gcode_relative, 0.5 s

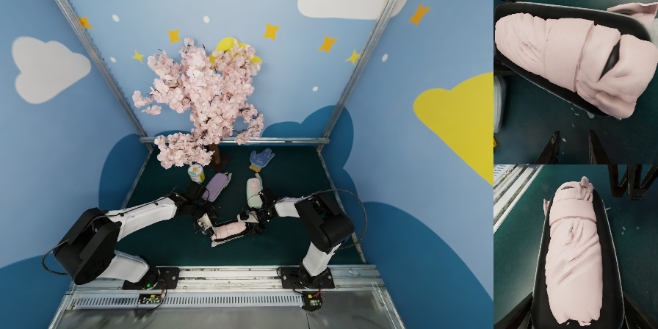R 200 -56 27, -21 77 -60, 97 24 -3, 80. L 231 84 53, 5 -51 -86, -45 76 -48, 26. Camera -52 -54 803, 63 -2 -78, -1 -100 2

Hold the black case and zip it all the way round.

T1 G91 G1 X0.0 Y0.0 Z0.0 A0.0 B0.0 C0.0 S40.2
T2 G91 G1 X-2.5 Y-4.2 Z-9.9 A1.4 B1.4 C-0.6 S27.7
